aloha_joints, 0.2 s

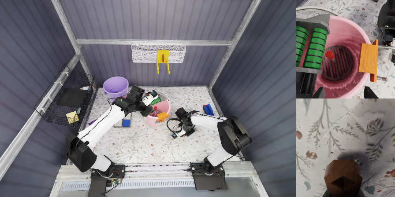R joints 27 93 50 -47 11 -93, 241 -218 32, 8 -15 -98, 87 49 0, 27. L joints -36 82 79 -43 14 15, 301 43 262, 40 -58 -71, -83 -56 -1, 49. Camera -141 71 878, 64 -2 -76, -2 -100 1
[-0.632, 1.437, 1.372, -0.754, 0.240, 0.269, 0.53, 0.472, 1.622, 0.866, -0.814, 0.185, -1.630, 0.29]

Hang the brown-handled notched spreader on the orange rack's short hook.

[-0.559, 1.374, 1.301, -0.795, 0.215, 0.242, 0.54, 0.489, 1.499, 0.929, -0.973, 0.162, -1.562, 0.00]
